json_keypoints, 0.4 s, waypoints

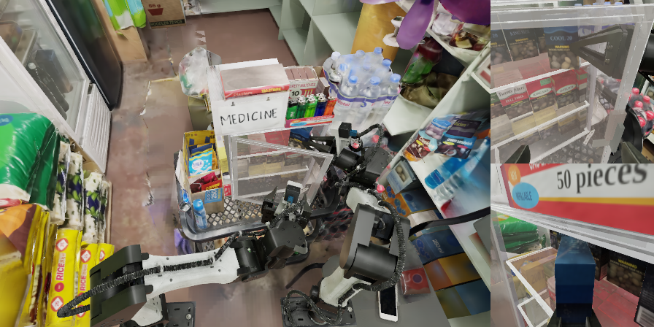R 406 -215 293, 56 83 6, 83 -55 -3, 17. L 246 -143 272, 92 -35 -15, -35 -94 -1, 70. Camera -84 -4 901, 57 -3 -82, -4 -100 1
{"right": {"points": [339.1, -314.3, 285.3, 390.4, -204.6, 293.4, 421.1, -225.0, 292.2]}, "left": {"points": [135.4, -101.6, 290.1, 230.4, -185.6, 271.5, 262.4, -101.2, 272.3]}}

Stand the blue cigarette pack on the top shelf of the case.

{"right": {"points": [336.0, -296.5, 287.4, 401.2, -195.2, 300.2, 426.4, -216.8, 299.4]}, "left": {"points": [135.4, -101.5, 290.2, 230.4, -185.7, 271.5, 262.4, -101.1, 272.4]}}
